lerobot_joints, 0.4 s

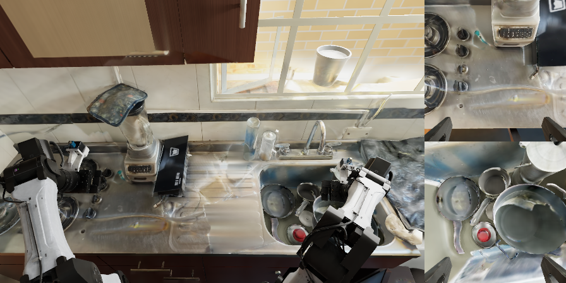R joints -44 94 78 -51 -15 -30, 307 -476 337, 45 -7 -89, -19 -98 -1, 94. L joints 33 76 90 -76 17 29, 271 357 466, 53 0 -85, 0 -100 0, 94. Camera -116 -62 1043, 70 4 -71, 2 -100 -3
{"right_j1.pos": -43.9, "right_j2.pos": 93.7, "right_j3.pos": 77.6, "right_j4.pos": -50.7, "right_j5.pos": -14.8, "right_j6.pos": -30.3, "right_grip.pos": 99, "left_j1.pos": 32.8, "left_j2.pos": 76.3, "left_j3.pos": 90.0, "left_j4.pos": -76.1, "left_j5.pos": 17.0, "left_j6.pos": 28.5, "left_grip.pos": 99}

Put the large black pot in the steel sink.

{"done": true}
